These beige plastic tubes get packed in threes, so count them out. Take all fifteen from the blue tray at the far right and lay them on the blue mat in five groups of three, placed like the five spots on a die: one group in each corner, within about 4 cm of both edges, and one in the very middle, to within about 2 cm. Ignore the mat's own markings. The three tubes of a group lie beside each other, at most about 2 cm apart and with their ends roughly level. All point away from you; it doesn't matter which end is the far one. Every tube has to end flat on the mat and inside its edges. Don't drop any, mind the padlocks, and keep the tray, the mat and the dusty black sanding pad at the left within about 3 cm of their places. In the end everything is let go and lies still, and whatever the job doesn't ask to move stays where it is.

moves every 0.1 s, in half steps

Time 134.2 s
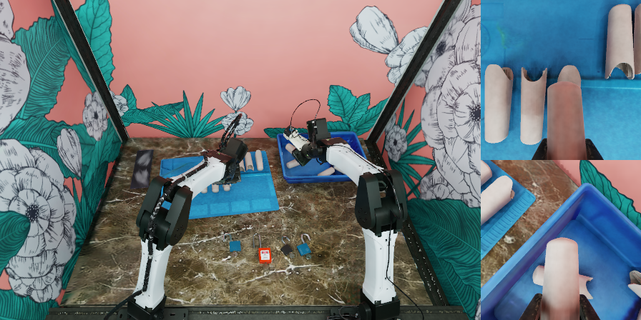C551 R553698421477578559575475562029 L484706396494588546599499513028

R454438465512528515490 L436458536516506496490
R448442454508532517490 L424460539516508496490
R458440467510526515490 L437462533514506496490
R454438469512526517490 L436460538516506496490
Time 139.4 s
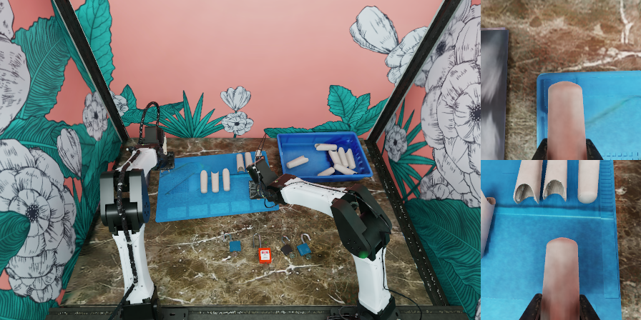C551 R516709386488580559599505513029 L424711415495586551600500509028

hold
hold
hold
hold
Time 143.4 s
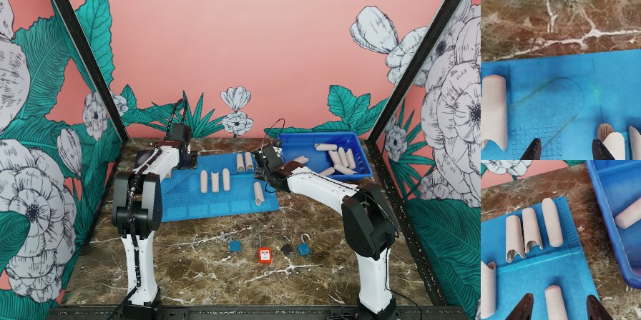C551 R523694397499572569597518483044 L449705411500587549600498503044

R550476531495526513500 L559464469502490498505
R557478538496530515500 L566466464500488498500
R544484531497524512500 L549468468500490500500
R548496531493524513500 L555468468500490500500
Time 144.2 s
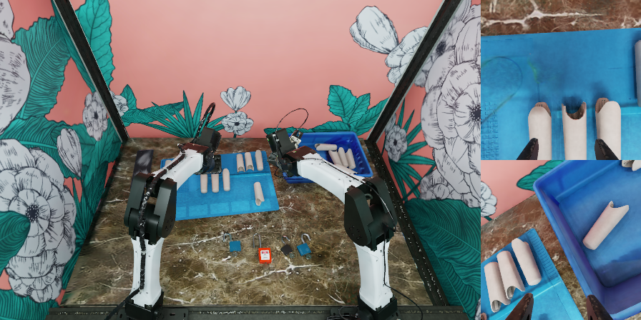C551 R538692408509574567586528458044 L471704404502588547600495505047

R545504527494524515500 L553466470502488498500
R549504539494526519500 L563464469502488498500
R537502528494520515500 L548464476504490498500
R543504527494522515500 L554462480504490498500
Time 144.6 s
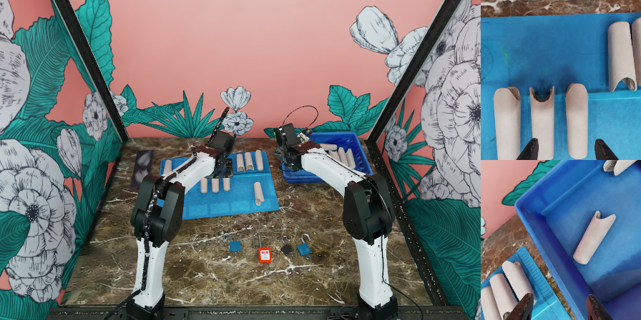C551 R545694414512575565578533447044 L482704400503589546600493506047

R543504527494524517500 L556464481504488498500
R550506536494528519500 L568466478504488498500
R537506524494520515500 L550476482502490500500
R543508523492522515500 L554492476498490502500
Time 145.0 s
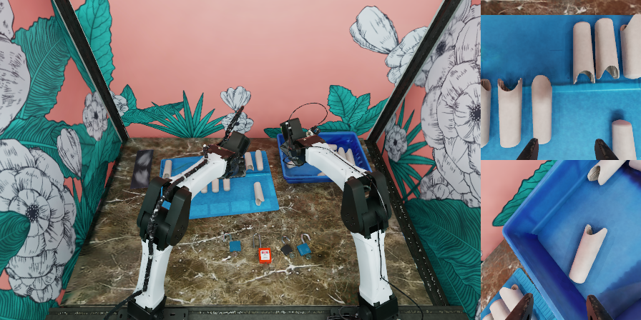C551 R551695419516576563568537437044 L493700397506587548599490506047

R545510525492522517500 L552502476496488502500
R550508535492526519500 L563502473496488502500
R539510522492520515500 L546498477498490502500
R544514519490522515500 L549496474498490502500
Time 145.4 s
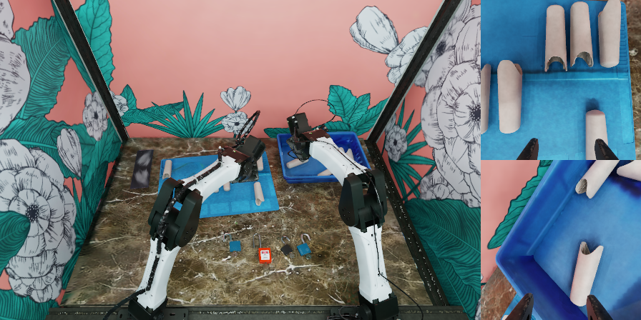C551 R558696425518578560558541429044 L504702394507588547599489508047

R542518517490524517500 L548498476498490502500
R543518523490524517500 L554498480498488502500
R534516514489518513500 L538500480498490504500
R529526505487516512500 L528510477497492506500
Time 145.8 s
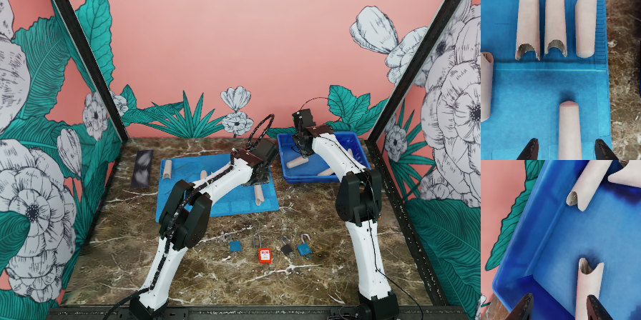C551 R563699430519580557547543423044 L513702391508588546599487509047

R522530497485512510500 L514516480495492509500
R516534496487510510500 L511518487495490509500
R512532497487510508500 L509518489497492510500
R513526494489508507500 L506512485497494508500
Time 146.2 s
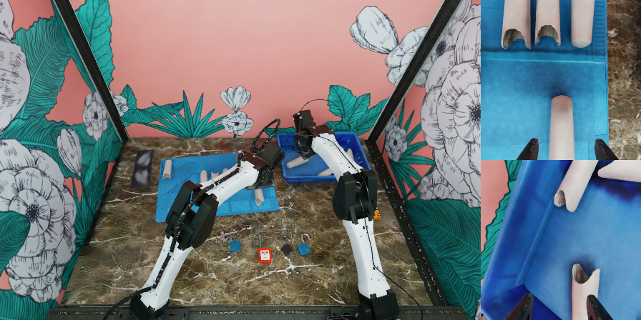C551 R565704431520583553541542419044 L516707390506590544599489511047

R509518495491506505500 L501508488499494508500
R507516487490504503500 L497504490499494508500
R503516490490502503500 L493506495499494508500
R501518490490500503500 L493510493499494510500
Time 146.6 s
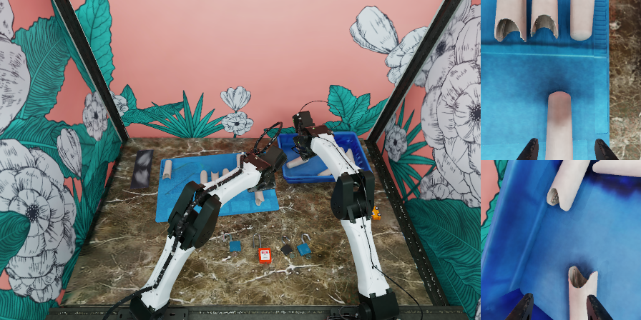C551 R565706431521584550539540417044 L517709389505590543599489511047

R499518490490500503500 L493512493497496510500
R501514490490500503500 L495506493499496508500
R501506492492500503500 L493500493499496508500
R503500492494500503500 L493494493501496506500
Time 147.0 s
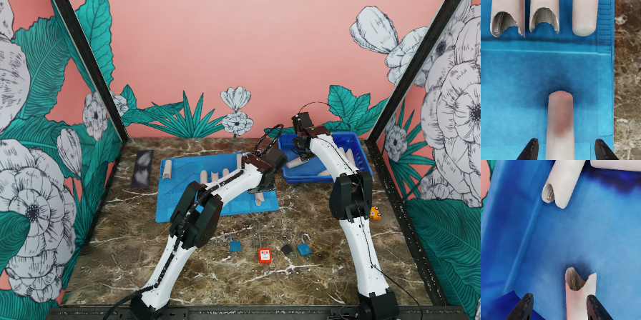C551 R565708431521585549539539416044 L517711388504591542599491512047

R503500490494500503500 L493494493501496506500
R503500492 L493494495501496506500
R505500491494500503500 L493492495501496506500
R505500491 L493492495501496506500
R503500492 L493492495501496506500
R503500492 L493494495501496506500
R503500492 L493494495501496506500
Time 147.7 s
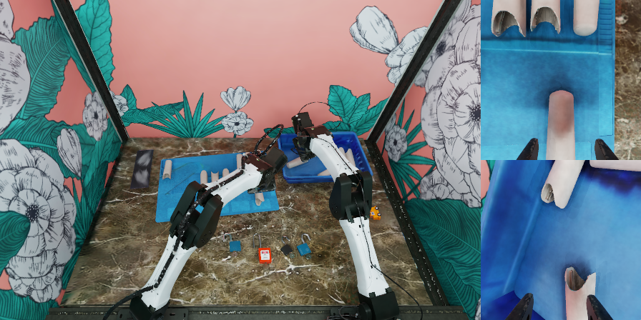C551 R565708431521585549539538416044 L517710388503591542599491512047

R503500492 L495494494501496506500
R503500492 L496494496501496506500
R503500492 L494494497501496506500
R505500491 L494496497501498506500
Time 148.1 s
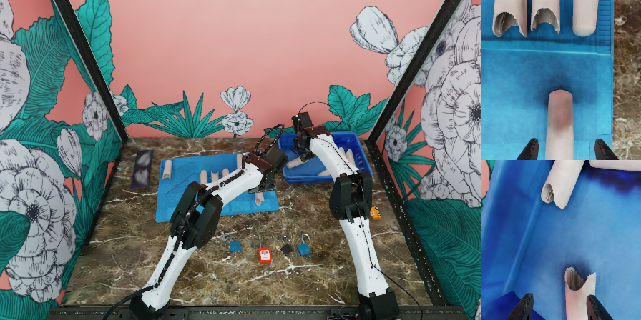C551 R565708431521585549539538416044 L517710388503591542599491512047

R503500492 L493498495501498506500
R503500492 L493498495501498506500
R503500492 L494498497501498506500
R505500491 L494498497501498506500
R505500491 L494498497501498506500
R503500492 L493498495501498506500
R503500492 L493498495501498506500
R503500492 L496498496
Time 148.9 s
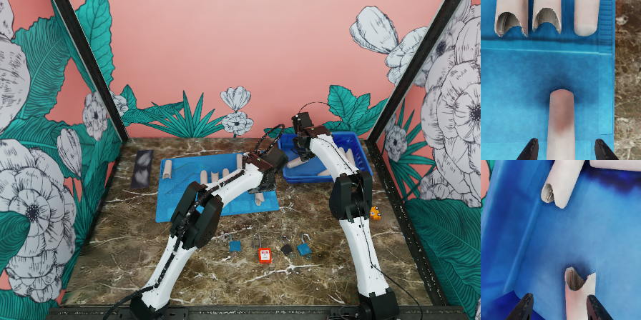C551 R565708431521585549539538416044 L517710388502591542599492513047

R503500492 L496498496
R503500492 L494498499
R503500492 L496498498
R498512486490498501500 L495512494499500506500
R494524479488498499500 L493524493495502509500
R485544474482496498500 L492544487491504513500
R476560467478494499500 L492556485490504515500
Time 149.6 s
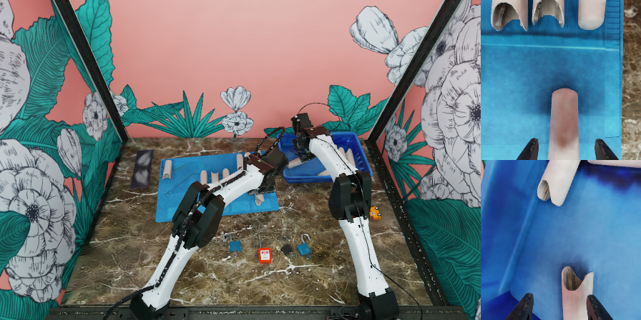C551 R564711430521586547540536416044 L517714387500592540599495513047

R474564467478494499500 L494550485491504513500
R478550468482494498500 L496536486493504511500
R485532476486496500500 L497522490495504509500
R490524479488496499500 L495518491497504508500
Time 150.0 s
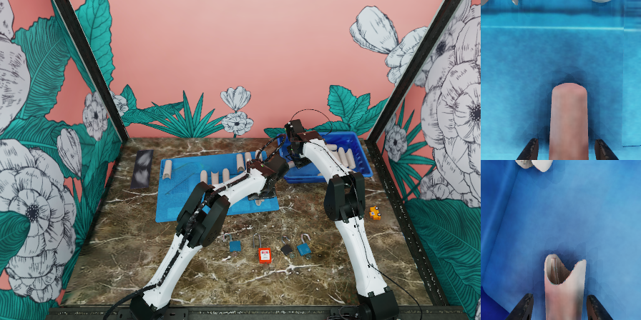C551 R561718428521588542542530415044 L517720386497593536599499512047

R494528481488498499500 L495520491497504508500
R496532480488498499500 L495520491497504508500
R496526480488498499500 L493518491497502508500
R498518482490498501500 L493514493497502506500
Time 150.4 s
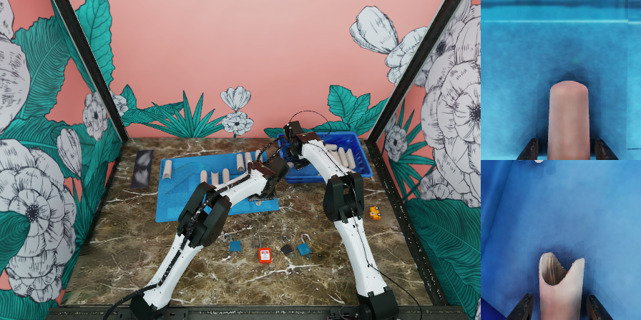C551 R561719427521589541543529414044 L517722385496593536599500511047

R498518482490498501464 L493512493497502506461
R498518482490498501464 L493512495497502506461
R498516484490498501479 L493512495497502506479
R498516484490498501480 L493512495497502506481
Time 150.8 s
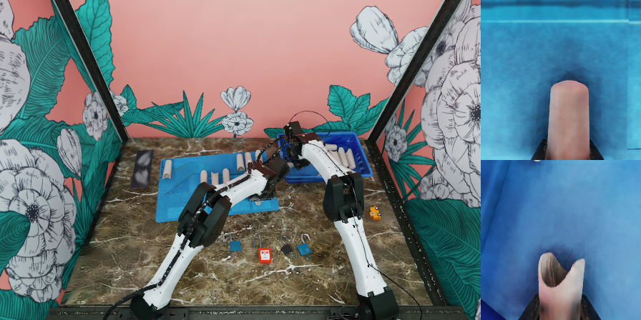C551 R561720427521589541543529414030 L517722385496593536599501511029

R498516484490498501480 L493512495496502504481
R498514484490498501490 L493512495496502504481
R497482488496498502490 L498480498502502500490
R495450493505498506490 L502448504507502495490
R494404497511494505490 L497406510511502493490
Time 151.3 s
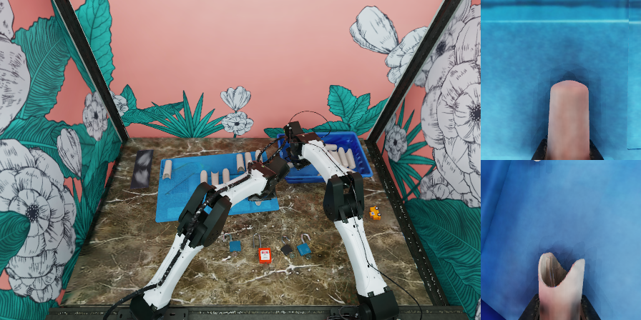C551 R561720427521589541543529414030 L517721385496593536599501511029

R492360499517488504490 L492364519515502490490
R488332501520480502490 L465362528515502490490
R488348503520482502490 L469384526513502490490
R486350500518478500490 L441420527509500495490
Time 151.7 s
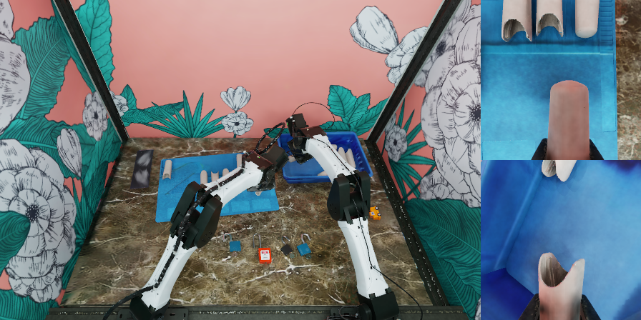C551 R559706427518587546548533419030 L515707389500591542599495510029

R483364494516472496490 L422454525
R487392491511476495490 L435472513
R469394479509474495490 L432468520
R452398467507472493490 L433462526505506493490
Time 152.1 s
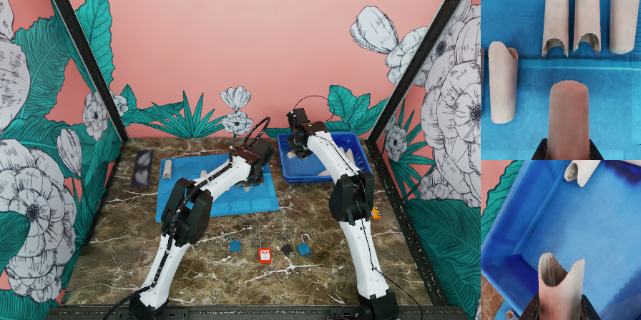C551 R557699425515586549557533425030 L504707392497591540599498511029

R438402455503468492490 L423458529507506491490
R449414462503474494490 L439458527509506491490
R453430459501474494490 L441458529511506491490
R457442459499474492490 L443462529509508491490
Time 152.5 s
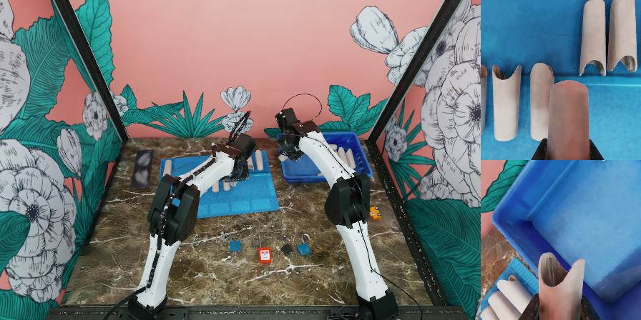C551 R546696420512587548569527432030 L492705396498591541599496512029

R450446451497472492490 L431466530509508493490
R461444460499476494490 L445464526509506493490
R455452455503474494490 L439464527509504493490
R452458449506472495490 L439464527511506493490
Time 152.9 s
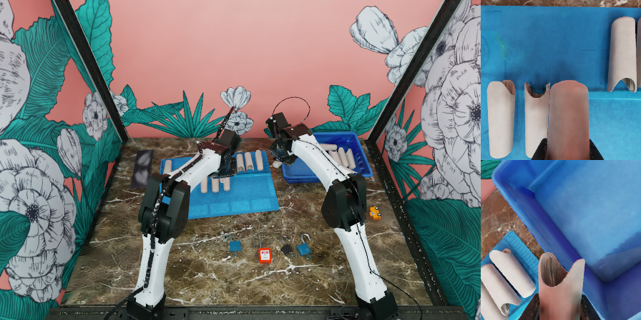C551 R539698412511589543578519440030 L482705400499591542599495512029

R445458444509470495490 L429464530511508493490
R450444469516476500490 L440466525511506493490
R447444476518476502490 L439464529511506493490
R447452476520474502490 L439464527511508493490
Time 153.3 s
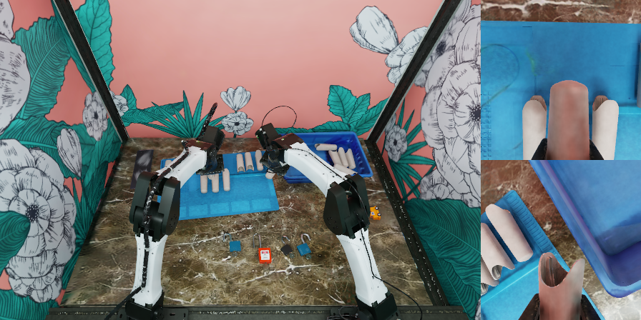C551 R530701403508590543586516451030 L471706405500591542599494512029

R446464464518472498490 L429464530511508493490
R455456475516478500490 L442466525511506495490
R451454479516478500490 L440468525511506495490
R455458479516478498490 L441470527511508495490
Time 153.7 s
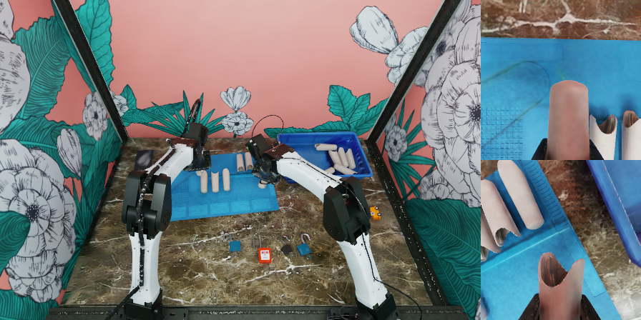C551 R522704396505590544592513463030 L459705409501590544599493512029

R454470467511474495490 L431472530511508495490
R465464476512480497490 L443472527511506495490
R470468485510484499490 L439476531511506495490
R483476492510488497490 L442480535511508495490
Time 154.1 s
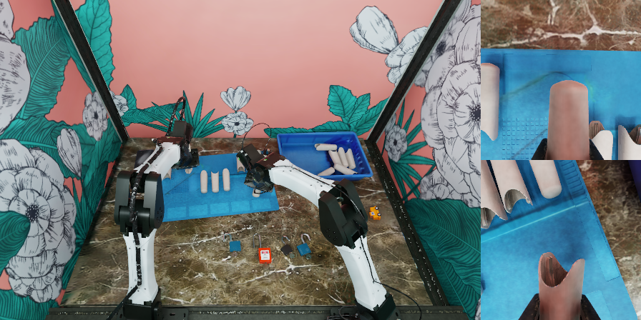C551 R516708390503590543596510473030 L448705411502590545599492512029

R487484493507488495490 L440482539511508495490
R493484495506492497490 L452486536510506497490
R494484499506494497490 L461500529506506497490
R498490502504496498490 L474510521504508498490
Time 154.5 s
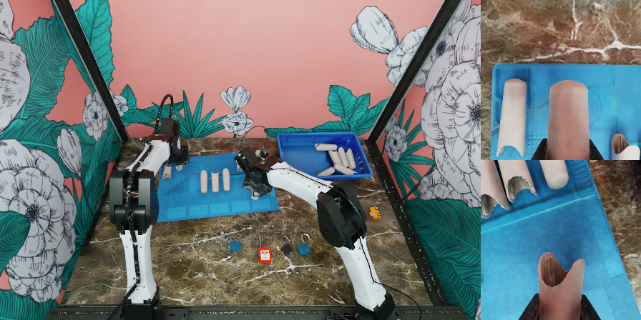C551 R514709388503590543597508477030 L440705415502589546599492511029

R502494504 L478512519502508496490
R504498504 L478510517502506496490
R504502504502498496490 L478504517504504496490
R504498504 L485502512504504496490
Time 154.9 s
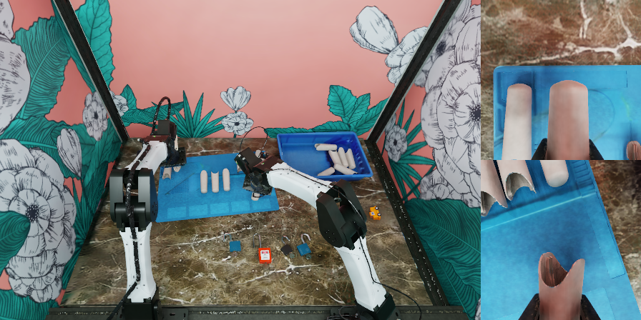C551 R515710388503590542597507477030 L436709416503590544599492510029

R503494506 L493502509502504496490
R503492506 L499506508502504496490
R503492506 L499508508
R503492506 L497508506502504496490
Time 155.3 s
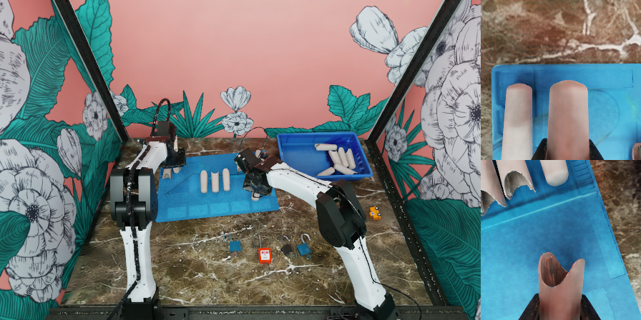C551 R515711388503591542597507477030 L436711416503590543599491510029

R503490506 L497504508
R503490506 L497500508
R503490506 L497496508
R503490506 L497492508
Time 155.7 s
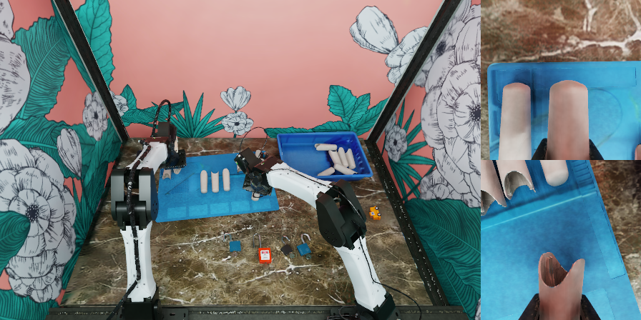C551 R515711388503591542597507477030 L436712415504591542599491509029

R503490506 L497492508506502497490
R503490506 L497492508504502498490
R503490506 L497492508504502498490
R502492504 L497492508504502498490
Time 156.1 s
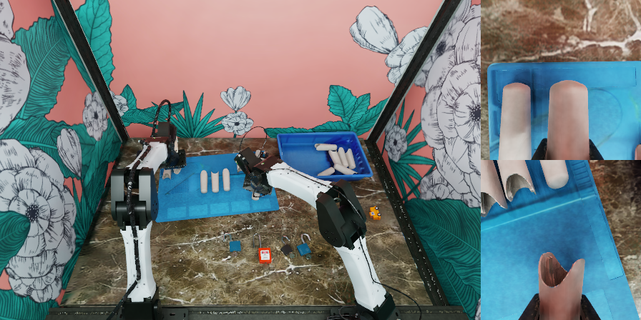C551 R515710388504590543597506478030 L436712415504591542599491509029

R500496502 L495492509506502497490
L497492508506502497490
L497492508
L497492508
L497492508
L497492508
L497492508
L497492508
L497492508
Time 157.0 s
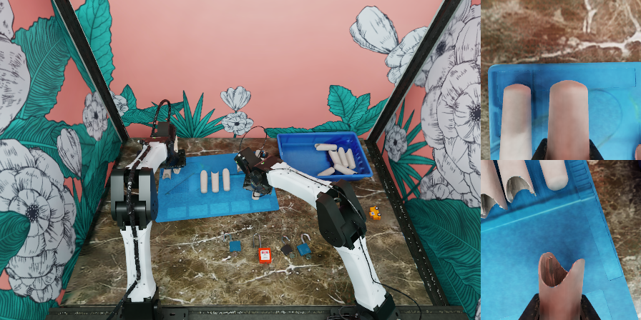C551 R515710388504590543597506478030 L436712416504590542599491509029

L497492506
L501494506
L502494504
L502496502
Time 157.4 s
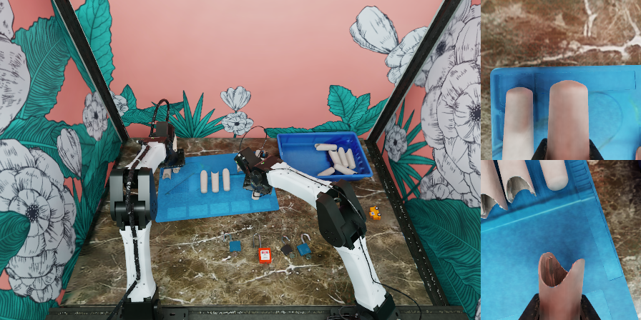C551 R515710388504590543597506478030 L435712416505590544599490509029

L502496502
L502496502
L502496502
L502496502
R502508502500502500490 L502496502
R502518504 L502496502
R503534506498504500490 L502520496494498499490
R505552506496506498490 L503544490488496497490
R506556503494504497490 L503552490488496497490
R508550501494504497490 L502552486486496498490
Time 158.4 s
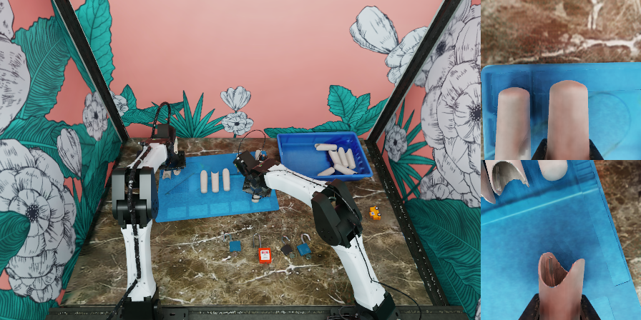C551 R515716388506591541597503478030 L436716416505591541599490509029

R506536501 L503538488490498497490
R504526502498504498490 L503528488492498497490
R504528500 L503526488492498497490
R508532499496504496490 L503528488492496499490
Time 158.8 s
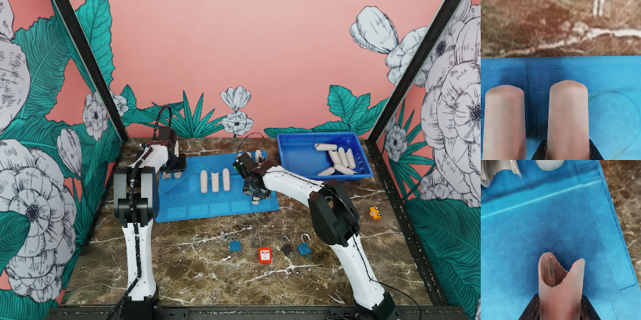C551 R515719388507592540597502477030 L436720415506592538599490509029

R508526499 L501524488492496499490
R506518501 L501520490494496499490
R506516501498502500517 L501514490494496499514
R506516501498502500517 L501512492494496499508
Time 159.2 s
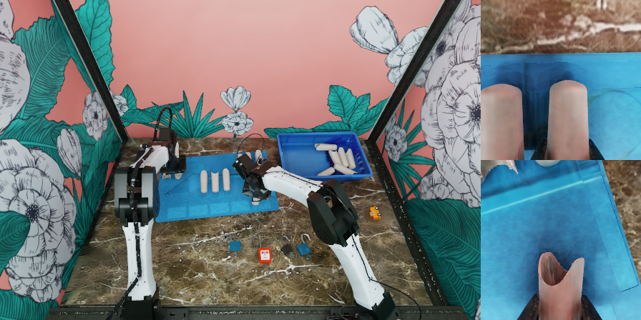C551 R515720388508592539597501477038 L436721415506593537599490509034

R506516501498502500514 L501512492496496498506
R504516500 L499512490494496499500
R506516499 L501512490494496499500
R504516500 L501512490494496499500
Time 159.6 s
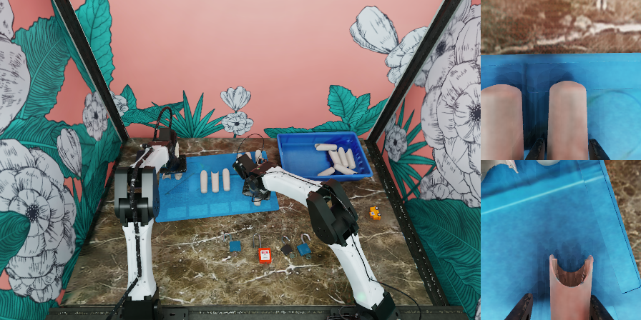C551 R515720388508592539597502477045 L436721415506593537599490509037

R504512498 L501512490494496499500
R504480504502502504500 L500480496502496500500
R503446510509504509500 L498450502508496499500
R508402519511502509500 L505410506512498499500
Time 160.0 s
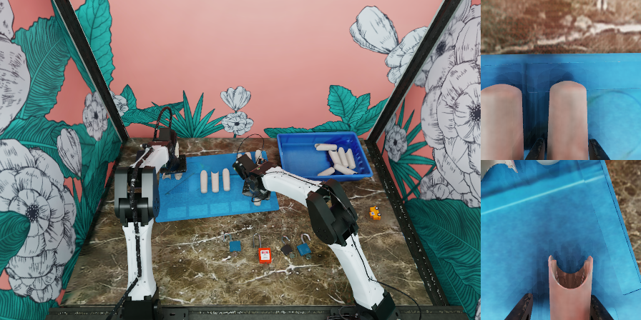C551 R515720388508592539597502477045 L436721415506593537599490510037

R511360529515502506500 L511368507516500498500
R518338536514498500500 L538366498516504498500
R517360528514496500500 L538388496514504498500
R530378517507494491500 L558424479508506497500
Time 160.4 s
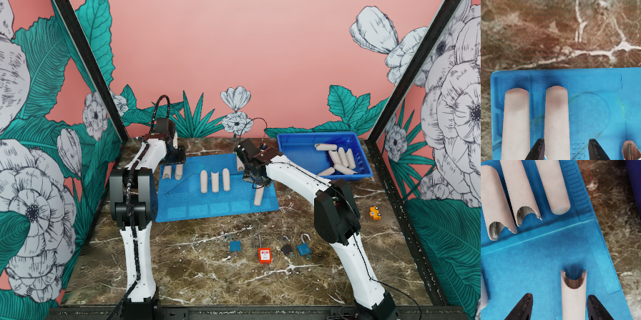C551 R515705395506589545597505477045 L438707417506589544599489508037

R541396507500492484500 L579454469502508496500
R533416508500492486500 L567470468500506496500
R552444516498492480500 L572472464500506496507
R572480516491490473500 L574470461502506496507
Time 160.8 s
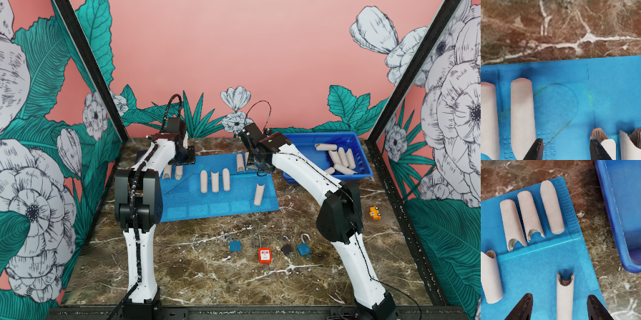C551 R519690398508587548598503480045 L448705414510590543599487503041

R584482529493488471500 L584468458502508496505
R567484521495490476500 L567466470504506498500
R567486523496490478500 L569464474506506497507
R567492527497488478500 L569468472506504495506
